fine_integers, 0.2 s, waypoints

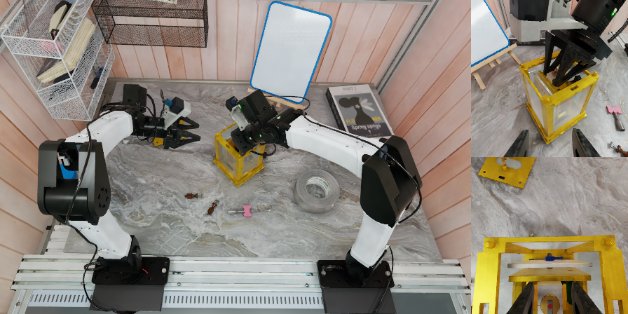R 359 18 152, 46 37 -80, 64 -77 2, 32. L 346 144 193, 15 -93 -33, -99 -16 -1, 39. Camera -151 41 839, 54 -2 -84, 1 -100 2
35905,1755,15177,-26382,-9648,-8772,3206,34600,14370,19277,15869,-13650,11299,3931

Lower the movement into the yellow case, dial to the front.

35734,1744,15003,-26423,-9712,-8526,2080,34590,14339,19281,15896,-13550,11300,4024
